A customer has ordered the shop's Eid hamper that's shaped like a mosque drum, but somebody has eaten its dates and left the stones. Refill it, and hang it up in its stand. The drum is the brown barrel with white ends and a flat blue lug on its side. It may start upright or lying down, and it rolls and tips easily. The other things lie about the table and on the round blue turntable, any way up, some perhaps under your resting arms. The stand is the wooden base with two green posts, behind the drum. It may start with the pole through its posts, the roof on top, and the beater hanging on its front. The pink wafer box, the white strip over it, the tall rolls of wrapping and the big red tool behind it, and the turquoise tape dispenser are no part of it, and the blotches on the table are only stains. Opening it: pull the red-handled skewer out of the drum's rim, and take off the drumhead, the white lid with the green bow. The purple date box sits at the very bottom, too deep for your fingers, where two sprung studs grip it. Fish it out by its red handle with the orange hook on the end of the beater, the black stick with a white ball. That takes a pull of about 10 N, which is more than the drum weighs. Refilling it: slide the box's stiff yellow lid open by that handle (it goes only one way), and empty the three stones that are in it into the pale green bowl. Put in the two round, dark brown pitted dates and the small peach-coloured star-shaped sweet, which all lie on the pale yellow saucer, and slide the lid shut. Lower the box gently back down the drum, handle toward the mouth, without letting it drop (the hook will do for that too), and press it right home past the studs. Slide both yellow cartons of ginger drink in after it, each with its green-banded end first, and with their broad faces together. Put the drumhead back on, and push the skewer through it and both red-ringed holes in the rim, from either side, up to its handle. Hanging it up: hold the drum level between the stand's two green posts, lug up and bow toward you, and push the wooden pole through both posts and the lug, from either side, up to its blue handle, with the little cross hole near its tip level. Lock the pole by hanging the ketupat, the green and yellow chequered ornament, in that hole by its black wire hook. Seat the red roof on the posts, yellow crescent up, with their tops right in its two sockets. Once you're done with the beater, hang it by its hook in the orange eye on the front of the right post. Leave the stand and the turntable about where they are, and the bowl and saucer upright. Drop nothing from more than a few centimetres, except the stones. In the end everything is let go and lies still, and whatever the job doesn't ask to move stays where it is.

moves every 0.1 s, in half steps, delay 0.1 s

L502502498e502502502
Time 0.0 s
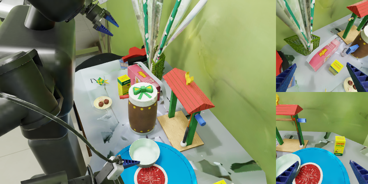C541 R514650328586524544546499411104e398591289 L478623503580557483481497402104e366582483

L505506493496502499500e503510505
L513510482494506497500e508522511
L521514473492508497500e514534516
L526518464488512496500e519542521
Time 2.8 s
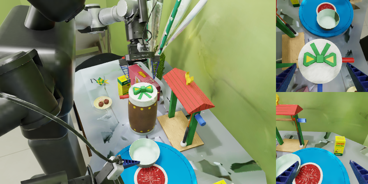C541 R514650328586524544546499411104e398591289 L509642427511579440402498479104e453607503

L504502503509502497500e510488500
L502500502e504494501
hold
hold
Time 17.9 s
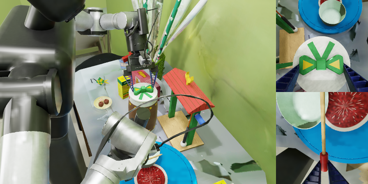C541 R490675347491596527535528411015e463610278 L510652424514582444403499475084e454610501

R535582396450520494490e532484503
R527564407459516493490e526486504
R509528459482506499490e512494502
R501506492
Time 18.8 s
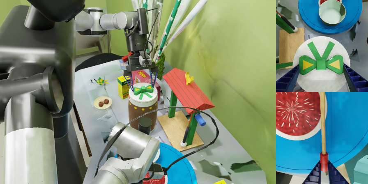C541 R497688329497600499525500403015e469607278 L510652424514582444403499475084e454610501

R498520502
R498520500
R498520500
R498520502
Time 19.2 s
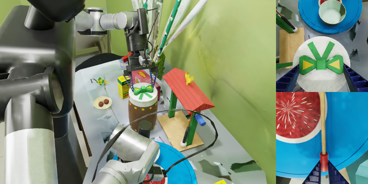C541 R497692329497600499525500403015e468609279 L510652424514582444403499475084e454610501

R498512502500500500531
R498504502500500500531e502494498
R500502500500500500524e503492496
R500500500500500498506
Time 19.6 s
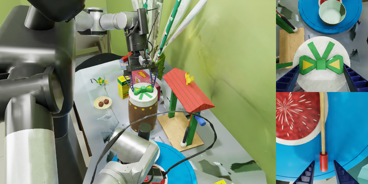C541 R497694329497600499525500403042e468610279 L510652424514582444403499475084e454610501

hold
hold
hold
R502478500
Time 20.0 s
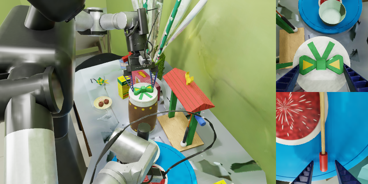C541 R497694329498600499525499403044e468609279 L510652424514582444403499475084e454610501

R502454500
R506444501
R506444503
R504468501
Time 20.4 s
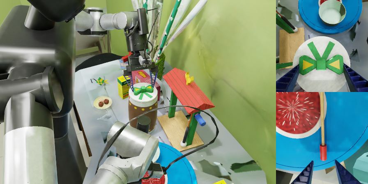C541 R496686329497600499525500403044e470605278 L510652424514582444403499475084e454610501

R504490501e507486497
Re506490499
hold
hold
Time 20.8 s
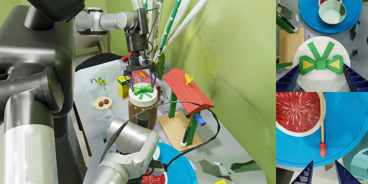C541 R497683329498600499525499403044e471602277 L510652424514582444403499475084e454610501

hold
L500484500
L500470500
L502460498
L502458498
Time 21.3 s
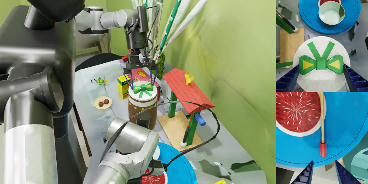C541 R497683329498600499525499403044e471602277 L510650424513582445403498475084e454609501

L485448465498506498490
L470438432498512498490
L459434414498520498490
L461434417498520498490
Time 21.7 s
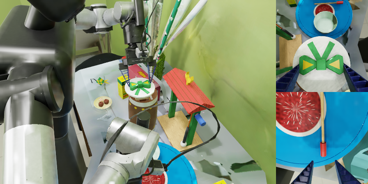C541 R497683329498600499525499403044e471602277 L506639416510582444402498479084e462605498

L461434417498520498490
L461434417498520498490
L461436417498520498490
L460436419498518498490
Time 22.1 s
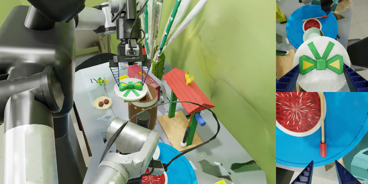C541 R497683329498600499525499403044e471602277 L498628401503581442400497491084e474601490

L477462452500510500490e533460469
L494486485e509476495
hold
hold
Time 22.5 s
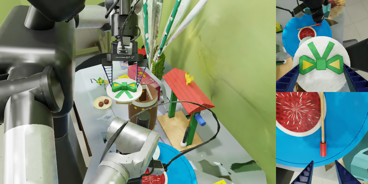C541 R497683329498600499525499403044e471602277 L493620391498581442400497498084e482594483

hold
L502510498e497502504
L507542493e490512511
L506588489500498498490e481524517
L494624489e472534524
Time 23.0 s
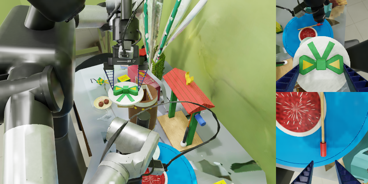C541 R497683329498600499525499403044e471602277 L495626390500581441400498498084e480596484

L473644494502502502490e467538527
L452650498499508504490e463538529
L433640501497510504490e459536528
L420618505497510506490e461530526
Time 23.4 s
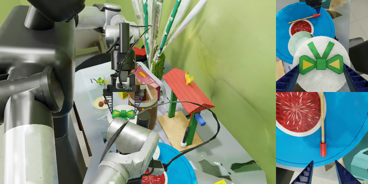C541 R497683329498600499525499403044e471602277 L490654388499581441400499501084e474602490

L420586504495512505490e469522519
L447550502495508503490e478514513
L476518500e491506505
L494502499
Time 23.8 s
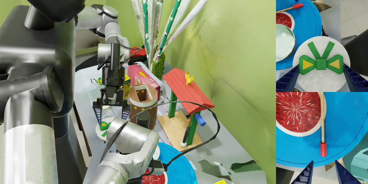C541 R497683329498600499525499403044e471602277 L478669389493579439400497507084e468607493

hold
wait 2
L499532508502498500490e489510502
L487606532505500497490e470530509
L459664556509504497490e451542514
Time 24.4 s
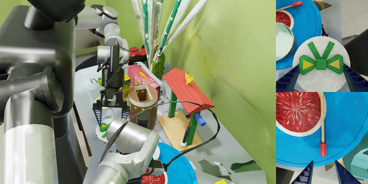C541 R497683329498600499525499403044e471602277 L478675390495579439400499507084e466608494

L444642558512506502490e458536511
L467566529506502501490e481516503
L493514505
hold
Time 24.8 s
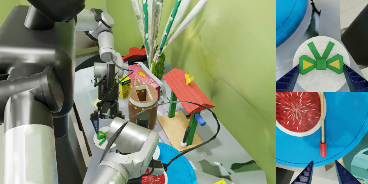C541 R497683329498600499525499403044e471602277 L471696398494582443400499509084e460613495

hold
hold
L500506498
L500514500
L500518500
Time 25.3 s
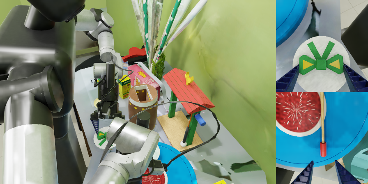C541 R497683329498600499525499403044e471602277 L471697398495582443400500509084e460613496

L500518498500502502490
L500518498
L500518498
L500512498502500500514
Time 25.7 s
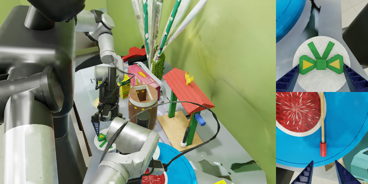C541 R497683329498600499525499403044e471602277 L471701398494582443400499510084e460615494

L498504498500500500513
L500500498500500500510
hold
hold
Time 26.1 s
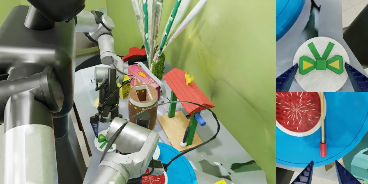C541 R497683329498600499525499403044e471602277 L471702398494582443400499510096e460615494

hold
L502482512
L502464525
L505454531
L505454529
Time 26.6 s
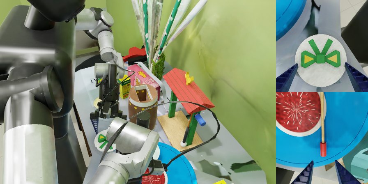C541 R497683329498600499525499403044e471602277 L471697401494582443400499509097e459612497

L505472517
L503492505
hold
hold
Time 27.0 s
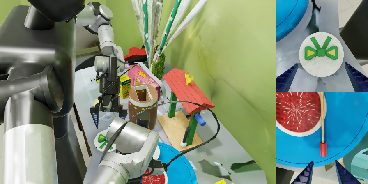C541 R497683329498600499525499403044e471602277 L472693404494582443400499510097e459607500

hold
R506502501500500498500e500502500
R525508508502500490500e498506502
R548512518505498479500e495514503
R565512527507498469500e491520505
R576508532508498463500e491526507
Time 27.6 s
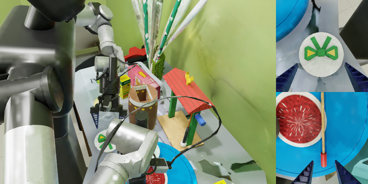C541 R505684332510599501525498403044e470604278 L472692404494582443400499510097e459607500

R583502540510496461500e491528509
R584492544511496459500e489528508
R578482545511494459500e488528510
R568476543510494463500e487526508
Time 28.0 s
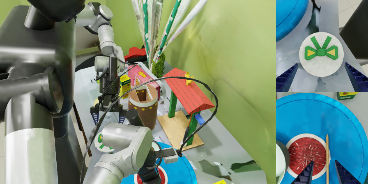C541 R521684338536593507527497404044e469609279 L472693404494582443400499510097e459607500

R555474537509496467500e489522508
R540478531508496475500e491516505
R519488519504496486500e493510503
R507496507e498504502
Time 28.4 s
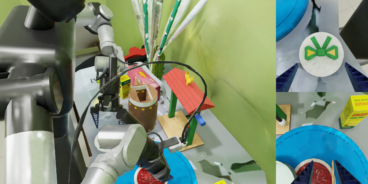C541 R535678347558580515530496405044e466613280 L472693404494582443400499510097e459607500

hold
hold
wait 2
R503502507502500498500e497506504
R513504522507500493500e490522511
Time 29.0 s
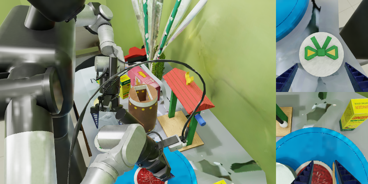C541 R535678347559579516530496405044e466613281 L472693404494582443400499510097e459607500

R524508540512498488500e482540521
R531510558517496482500e473556532
R536508566522498479500e463566543
R537508571522498475500e453572553
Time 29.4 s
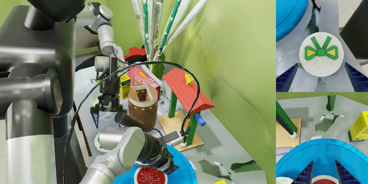C541 R540678356566571523532501405044e463621285 L472693404494582443400499510097e459607500

R535504570519498471500e445574564
R527504569515500472500e441570576
R518502568511500471500e440562582
R510500564508498473500e438550581
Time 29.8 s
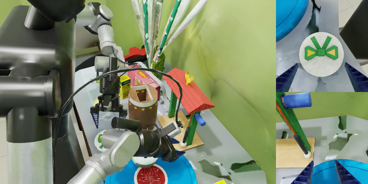C541 R549677373581548534536507407044e450637300 L472693404494582443400499510097e459607500

R500502561505498479500e443538580
R498498552501500480500e450528575
R495498546501498484500e457518564
R492500535500498488500e468510548
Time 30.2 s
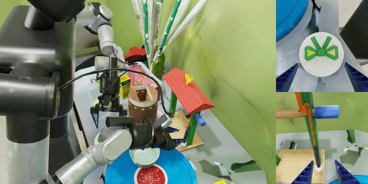C541 R549675386587532537539503408044e440645316 L472693404494582443400499510097e459607500

R497500516499500494500e481506529
R497504506e492502511
hold
hold
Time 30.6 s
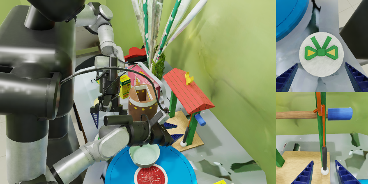C541 R549675390588529538540501408044e436646322 L472693404494582443400499510097e459607500

hold
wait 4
R508504501500500500488
R515508504500498500488
R521506509500498498492
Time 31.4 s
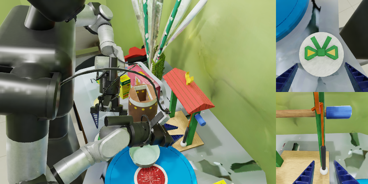C541 R549676390588529538539501408040e436646322 L472693404494582443400499510097e459607500

R521506507
R519506509500498500500e536500490
R519504509e539498484
R518504511
